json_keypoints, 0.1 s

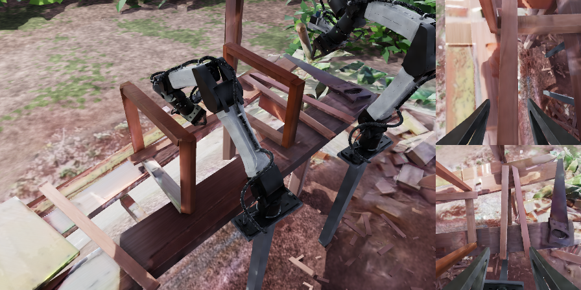R 300 -258 234, 47 4 -88, 4 -100 -2, 63. L 458 172 31, 5 -55 -83, -99 -11 1, 59. Camera -363 667 814, 59 -42 -69, -58 -82 0
{"right": {"points": [244.3, -262.3, 339.6, 298.7, -216.6, 234.4, 301.9, -299.2, 232.7]}, "left": {"points": [451.9, 238.4, 130.8, 418.5, 167.5, 31.7, 497.5, 176.3, 30.6]}}

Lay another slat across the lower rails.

{"right": {"points": [259.6, -256.6, 316.2, 327.3, -213.5, 218.0, 329.2, -295.6, 217.6]}, "left": {"points": [440.0, 244.7, 188.6, 411.0, 173.3, 88.4, 489.7, 186.2, 88.2]}}
